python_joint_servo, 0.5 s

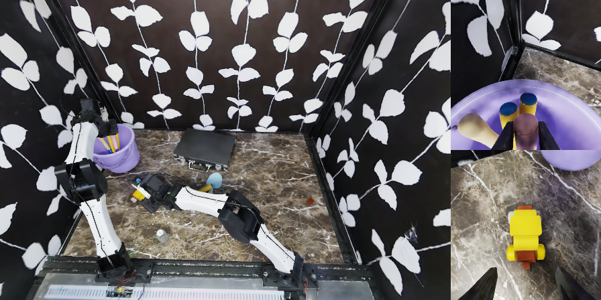R joints 66 135 111 -21 2 1, 262 263 83, 32 63 -71, 89 -45 0, 63. L joints 18 130 130 -51 0 0, 556 497 186, 59 20 -78, 33 -94 1, 27. Camera -124 -55 875, 64 0 -77, 2 -100 2
right.servo_j([1.150, 2.354, 1.930, -0.359, 0.034, 0.013])
right.gripper.move(0.063)
left.servo_j([0.320, 2.269, 2.267, -0.893, 0.003, -0.007])
left.gripper.move(0.027)

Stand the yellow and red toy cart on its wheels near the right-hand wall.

right.servo_j([1.143, 2.549, 2.146, -0.362, 0.005, -0.010])
right.gripper.move(0.068)
left.servo_j([0.320, 2.249, 2.268, -0.907, -0.003, -0.001])
left.gripper.move(0.048)
